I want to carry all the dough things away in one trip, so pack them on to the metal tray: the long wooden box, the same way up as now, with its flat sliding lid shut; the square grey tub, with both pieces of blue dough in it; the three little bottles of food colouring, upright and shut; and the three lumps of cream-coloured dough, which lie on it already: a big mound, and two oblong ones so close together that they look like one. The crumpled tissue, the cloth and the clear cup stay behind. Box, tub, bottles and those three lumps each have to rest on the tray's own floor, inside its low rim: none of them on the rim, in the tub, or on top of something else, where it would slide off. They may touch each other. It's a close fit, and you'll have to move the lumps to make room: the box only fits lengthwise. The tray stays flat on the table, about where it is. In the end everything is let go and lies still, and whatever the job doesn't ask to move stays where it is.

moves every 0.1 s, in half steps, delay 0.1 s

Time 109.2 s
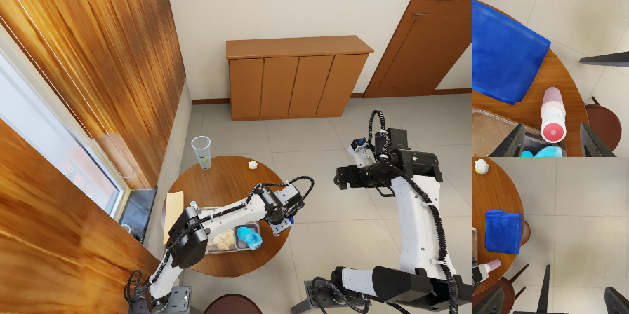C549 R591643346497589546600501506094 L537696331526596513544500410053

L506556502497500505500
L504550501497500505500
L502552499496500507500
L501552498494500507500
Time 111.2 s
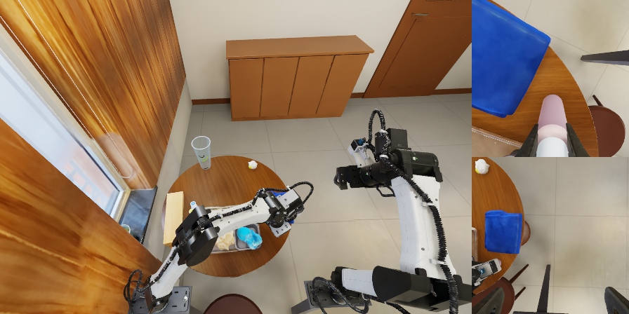C549 R591643346497589546600501506094 L538704332523597511544500410023

L499480498500500500495
L499464498500500500505
L494430498
L484406498501496498500
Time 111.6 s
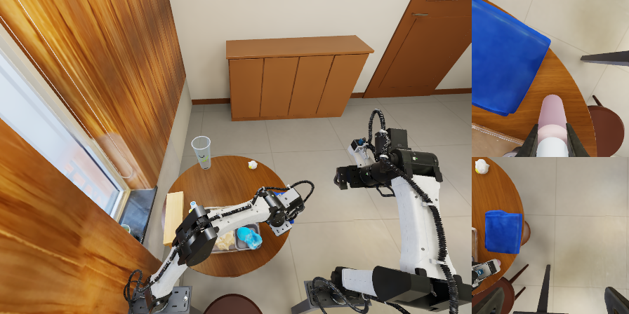C549 R591643346497589546600501506094 L539700332524596512544500410023

L457400497503486495500
L428398498506476491500
L408404497510468486500
L400412505515462481500
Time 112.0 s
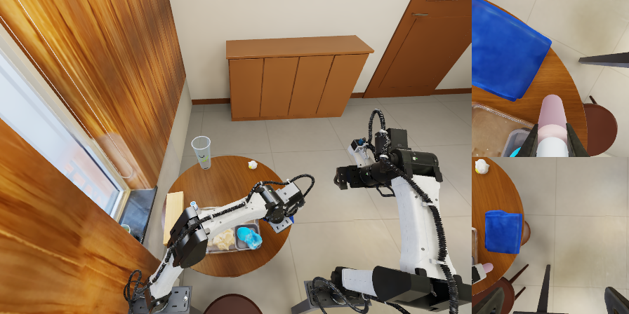C549 R591643346497589546600501506094 L533689330525596513549499413023

L426438516514468485500
L435456527515466481500
L437466529516464477500
L436472523515466481500
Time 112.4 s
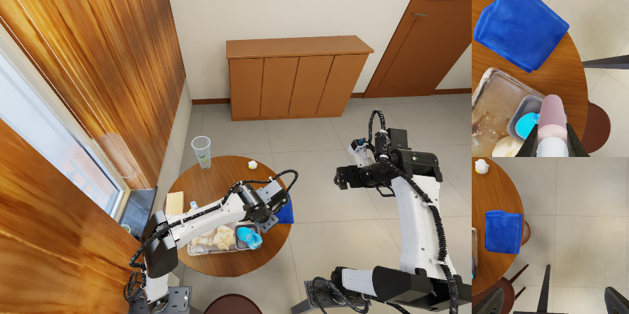C549 R591643346497589546600501506094 L520684329526595519561499421023

L433460528519464476500
L434456530520462472500
L433466526516464477500
L428470529514460479500
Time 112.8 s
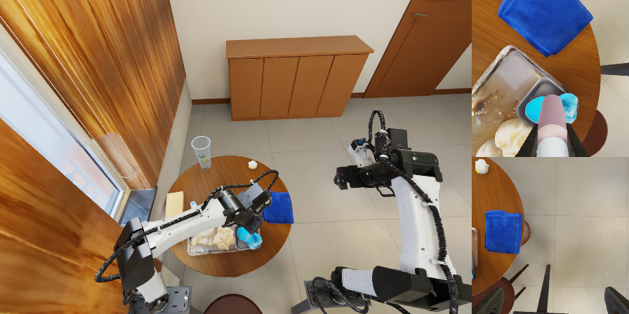C549 R591643346497589546600501506094 L508682330528592526573497432023

L428474529514460479500
L426482524511462482500
L422482523508460484500
L420482523508460486500
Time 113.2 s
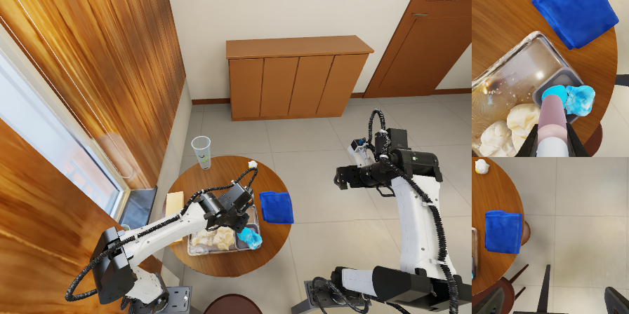C549 R591643346497589546600501506094 L497681331528591531583493445023

L422486521505462489500
L417492518504462493500
L412498514499460496500
L414504507498464499500
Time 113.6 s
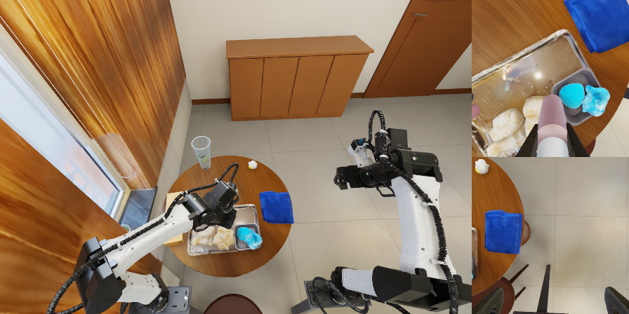C549 R591643346497589546600501506094 L486681334525590535591489461023

L408510503495464503500
L403516498492464506500
L410516495492468506500
L408522495489466510500
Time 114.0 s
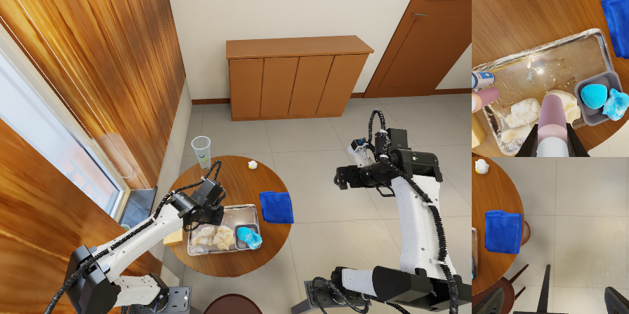C549 R591643346497589546600501506094 L473683336518592534597489478023

L407528492489466512500
L416528491489470512500
L421538488491472512500
L429542488493476513500
